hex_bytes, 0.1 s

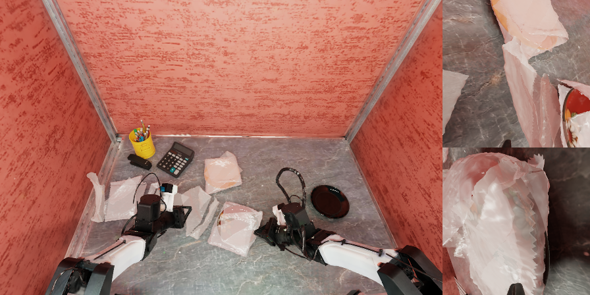R 140 824 315, -67 67 31, 61 74 -27, 0. L -109 793 386, 57 53 62, 80 -53 -28, 15. Camera 870, 1 76 65, 100 -2 0

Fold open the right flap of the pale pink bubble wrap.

7F68717D07E4803810FFF800800800800800800FFF
